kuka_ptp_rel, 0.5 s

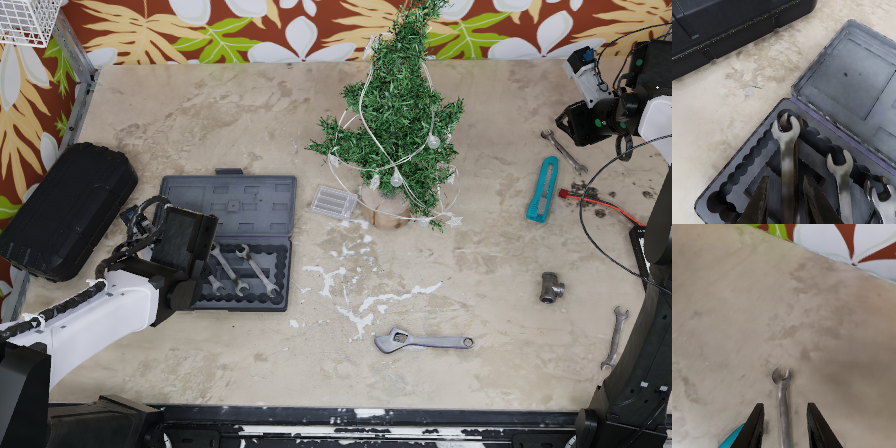R joints -12 122 92 -23 -22 -30, 542 -357 76, 61 25 -75, 42 -91 3, 30. L joints -17 74 29 -18 -33 -48, 278 312 48, 53 41 -74, 60 -80 -1, 21. Camera -119 1 853, 50 5 -86, 2 -100 -4

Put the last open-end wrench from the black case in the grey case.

R: PTP_REL {A1 -0.27, A2 0.47, A3 -0.05, A4 -0.16, A5 -0.12, A6 0.13}
R: GRIP(29.7)
L: GRIP(0.0)
